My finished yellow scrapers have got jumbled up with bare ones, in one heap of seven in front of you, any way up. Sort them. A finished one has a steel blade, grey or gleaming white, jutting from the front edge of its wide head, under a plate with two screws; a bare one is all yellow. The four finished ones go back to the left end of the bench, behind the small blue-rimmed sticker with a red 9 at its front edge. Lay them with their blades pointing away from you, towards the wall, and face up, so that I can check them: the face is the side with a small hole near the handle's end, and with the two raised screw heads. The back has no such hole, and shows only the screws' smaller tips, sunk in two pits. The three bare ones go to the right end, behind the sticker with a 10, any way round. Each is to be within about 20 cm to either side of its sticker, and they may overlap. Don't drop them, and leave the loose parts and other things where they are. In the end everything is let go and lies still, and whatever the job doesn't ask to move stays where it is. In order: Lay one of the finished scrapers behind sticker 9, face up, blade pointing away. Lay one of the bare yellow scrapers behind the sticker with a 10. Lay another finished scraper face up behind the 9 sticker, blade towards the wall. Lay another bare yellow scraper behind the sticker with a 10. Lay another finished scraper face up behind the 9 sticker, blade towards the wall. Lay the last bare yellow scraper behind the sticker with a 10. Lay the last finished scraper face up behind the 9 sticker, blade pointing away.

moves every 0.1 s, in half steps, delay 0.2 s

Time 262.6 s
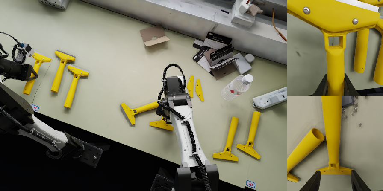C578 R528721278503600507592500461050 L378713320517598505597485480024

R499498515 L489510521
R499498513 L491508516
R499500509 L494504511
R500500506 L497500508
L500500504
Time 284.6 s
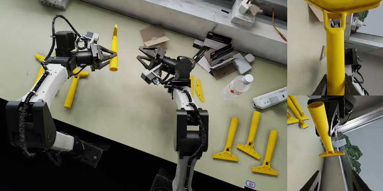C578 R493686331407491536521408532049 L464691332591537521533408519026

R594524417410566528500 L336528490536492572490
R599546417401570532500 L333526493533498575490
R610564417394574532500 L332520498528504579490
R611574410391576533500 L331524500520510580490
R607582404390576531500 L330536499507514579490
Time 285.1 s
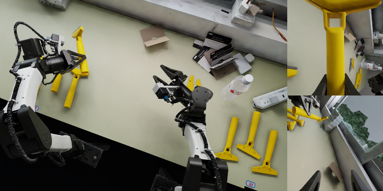C578 R512680313429504571550432554049 L430698333566562543566425508026

R602592397388574532500 L330544497497518576490
R601604389386576533500 L327546491487522573490
R602604380384576532500 L327542491482526571490
R602586375387578528500 L327538489474532568490
R602568369390578525500 L328538487468534562490
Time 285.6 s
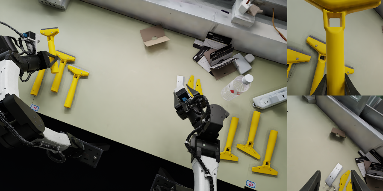C578 R535684297466539585584471546049 L397705336532584543593463503026

R598564360391578523500 L343534481464536552490
R595566352389578523500 L360534474461534543490
R586568356393570522500 L401522470464530529490
R576572362396564520500 L434512467469524518490
R548562385417548517500 L470502466478516509490
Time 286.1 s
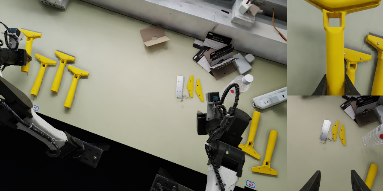C578 R560689276500580560600495507049 L366714340504596527600499490026

R528548412435534514500 L490494469484510502490
R508536443456520515500 L498492473489506498490
R500530466471512513500 L498492479492504497490
R495526481481506512500 L499492481494502496490
R493526488485504512500 L498492484494502496490
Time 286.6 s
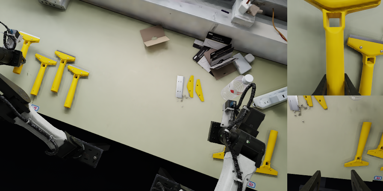C578 R570695259508596526598497483049 L360716338499598518598505482026

R493524494487504511500 L499494485
R494524496487504511500 L500496489
R495520498491504510500 L505500492
R495512498494502507500 L505502496
R497504499
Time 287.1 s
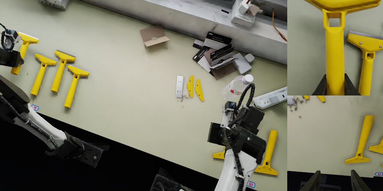C578 R570697257506598520598498481049 L360714337500599516598503481026

hold
hold
hold
hold
hold
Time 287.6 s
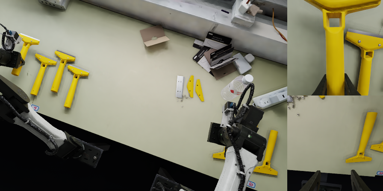C578 R570698257504598518598499480049 L360715336501599515598502481026

hold
L498518501
L500536500
L500562500
L500586496
L497578499502500499490
L494562502
L493534505505500502490
L494518507507500502490
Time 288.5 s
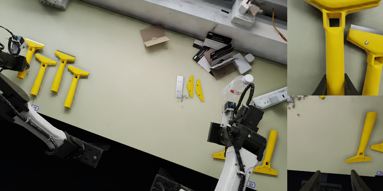C578 R570698257504598518598499480049 L361725335502599513598500481026

L497514503
L502516499
L503516497
L505516496
L505512496501500497525
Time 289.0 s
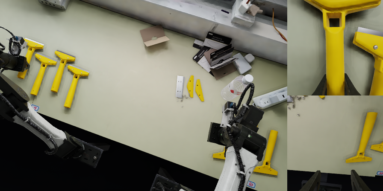C578 R570698257504598518598499480049 L360727336500599515598503481026

L502508499501500497525
L504496499499500498522
L502480499
L500454496
L499426496
